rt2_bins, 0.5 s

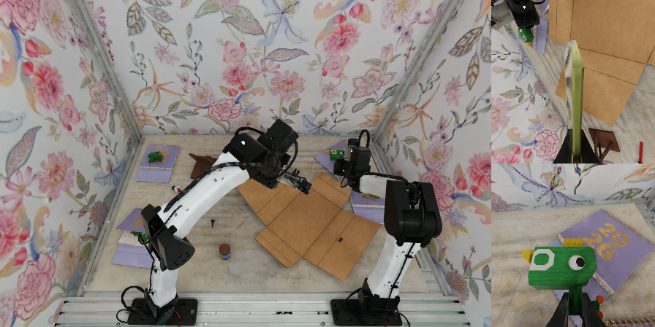R 532 -340 89, 83 -8 -55, -11 -99 -1, 11. L 320 -35 291, 46 -34 -82, -66 48 -57, 5. Camera -136 65 878, 64 -1 -77, 0 -100 1

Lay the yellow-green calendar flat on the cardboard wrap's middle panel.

0 128 128 128 128 128 128 255 119 88 95 126 123 115 255
